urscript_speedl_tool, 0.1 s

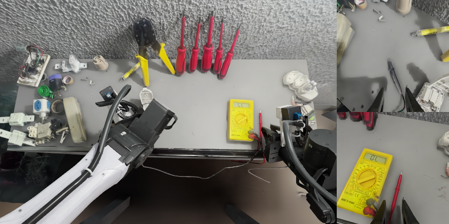R 263 564 84, -14 72 68, 98 -1 21, 21. L -143 564 127, -38 76 53, 83 2 56, 29. Camera 622, -3 97 23, 100 3 0

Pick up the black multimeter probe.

speedl(in_tool([-0.002, 0.002, 0.004, 0.00, 0.00, 0.00]), a=5) # right
rq_move(200) # right
speedl(in_tool([-0.003, -0.001, 0.002, -0.02, 0.03, -0.01]), a=5) # left
rq_move(176) # left
